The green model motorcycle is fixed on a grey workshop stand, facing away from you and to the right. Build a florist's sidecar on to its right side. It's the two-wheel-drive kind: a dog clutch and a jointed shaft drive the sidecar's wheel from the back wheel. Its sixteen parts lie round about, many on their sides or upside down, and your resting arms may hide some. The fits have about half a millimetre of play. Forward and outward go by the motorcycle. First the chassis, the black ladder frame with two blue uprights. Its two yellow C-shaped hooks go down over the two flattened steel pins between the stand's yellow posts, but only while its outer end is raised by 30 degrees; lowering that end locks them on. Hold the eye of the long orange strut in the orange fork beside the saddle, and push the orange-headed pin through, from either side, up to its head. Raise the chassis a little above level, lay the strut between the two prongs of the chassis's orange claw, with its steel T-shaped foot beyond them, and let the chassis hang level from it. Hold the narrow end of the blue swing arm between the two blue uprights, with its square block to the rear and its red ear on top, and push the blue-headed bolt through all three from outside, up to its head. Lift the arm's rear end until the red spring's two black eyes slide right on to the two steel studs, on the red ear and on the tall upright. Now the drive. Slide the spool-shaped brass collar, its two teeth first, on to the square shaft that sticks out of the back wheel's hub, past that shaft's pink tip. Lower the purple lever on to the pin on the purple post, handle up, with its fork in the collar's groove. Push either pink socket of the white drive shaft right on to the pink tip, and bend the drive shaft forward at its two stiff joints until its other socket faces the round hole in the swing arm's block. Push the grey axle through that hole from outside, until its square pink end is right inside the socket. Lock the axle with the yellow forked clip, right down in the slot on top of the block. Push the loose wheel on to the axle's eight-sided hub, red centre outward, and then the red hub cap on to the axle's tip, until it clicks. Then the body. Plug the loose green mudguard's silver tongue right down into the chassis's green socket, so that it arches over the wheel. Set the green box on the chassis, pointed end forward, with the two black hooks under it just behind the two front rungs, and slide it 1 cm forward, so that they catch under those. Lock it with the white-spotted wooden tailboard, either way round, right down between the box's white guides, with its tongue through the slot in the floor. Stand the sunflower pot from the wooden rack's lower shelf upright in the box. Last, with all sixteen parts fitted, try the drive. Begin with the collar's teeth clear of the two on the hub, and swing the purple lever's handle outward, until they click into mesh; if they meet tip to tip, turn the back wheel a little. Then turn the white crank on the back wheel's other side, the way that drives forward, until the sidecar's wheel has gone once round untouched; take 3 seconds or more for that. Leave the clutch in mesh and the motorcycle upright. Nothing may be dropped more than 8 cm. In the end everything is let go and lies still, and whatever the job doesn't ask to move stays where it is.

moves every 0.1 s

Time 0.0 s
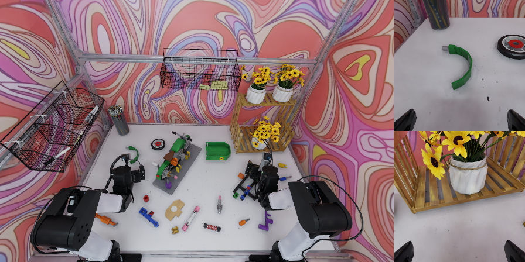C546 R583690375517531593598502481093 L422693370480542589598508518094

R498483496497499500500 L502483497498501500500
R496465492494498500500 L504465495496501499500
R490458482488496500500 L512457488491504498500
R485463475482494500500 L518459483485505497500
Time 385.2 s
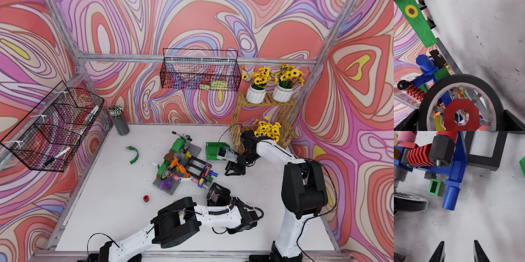C546 R539690359445583498523518595028 L521695339467537587472584454084

L493484504
L493484504
L493484504
L493484504
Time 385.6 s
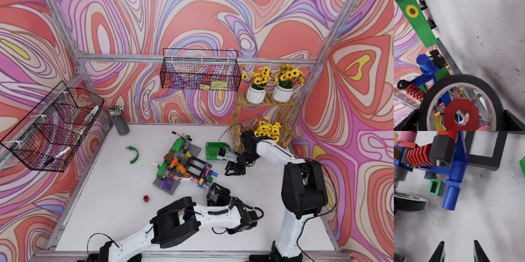C546 R539690359445583498523518595028 L520695339468537587473585454084

L493484504
L494485504
L495490504
L495495503
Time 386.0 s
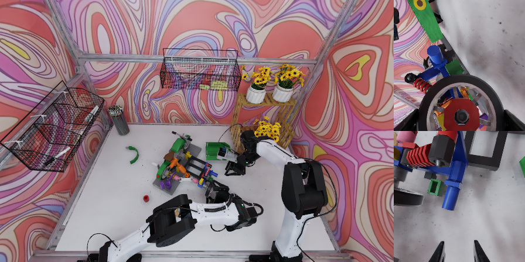C546 R539690359445583498523518595028 L518691341467536587475585455084

hold
L504504494
L504504495
L504504495
L503504496
L502504497
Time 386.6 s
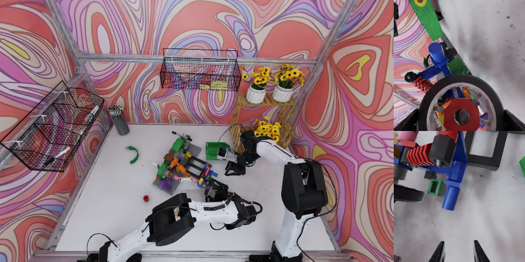C546 R539690359445583498523518595028 L518690341466536587474585454084

L502504498
L502504498
L501504499
L501504499
L501504499
L501503500
L501505499498501500490
L501506498
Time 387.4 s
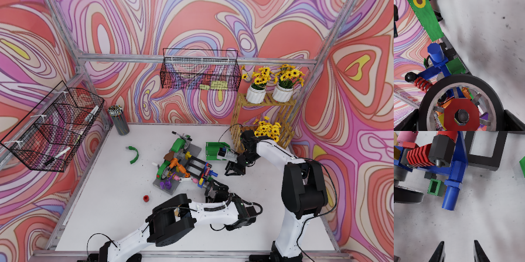C546 R539690359445583498524518595028 L518691340467536587473585454084

L501506498
L503503499
L503502499
L502502499
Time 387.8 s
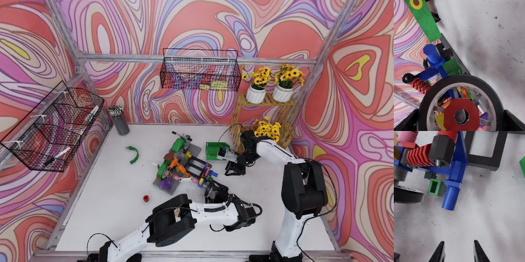C546 R539690359445583498524518595028 L518692340467536587472584454084

L502502500
L502502500
L502502499
L501501499
hold
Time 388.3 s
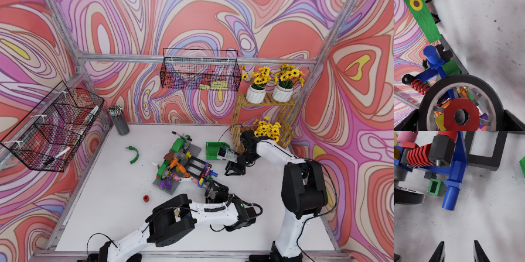C546 R539690359445583498524518595028 L518692340467537587473584454084

hold
hold
hold
hold
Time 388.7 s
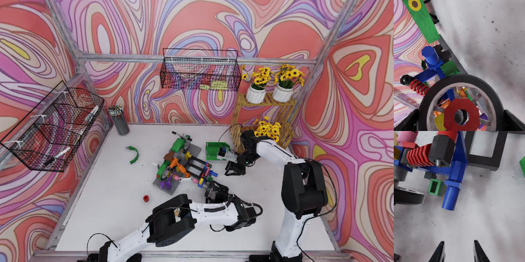C546 R539690359445583498524518595028 L518692340467538587473584453084

hold
L500499501
L499499502
L498499502
L496499503
L495498503
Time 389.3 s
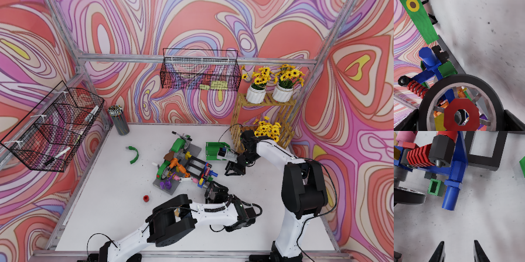C546 R539690359445583498524518595028 L518693340468538587472584453084

L495496504
L494495503
L494495503
L494495503
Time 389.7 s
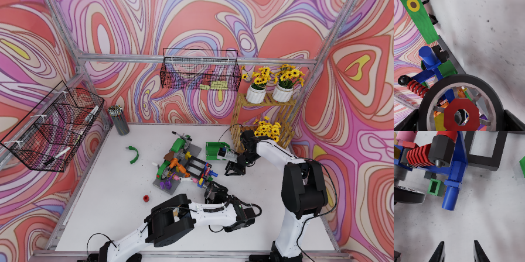C546 R539690359445583498524518595028 L518693340469538587472584454084

L495496503
L495496503
L495495503
L495496503
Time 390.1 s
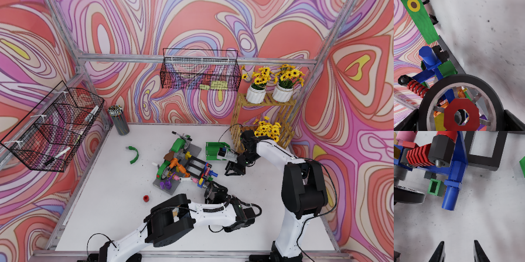C546 R539690359445583498524518595028 L518693340469538587472584454084

L495496503
L496496503
L497496503
L498497503
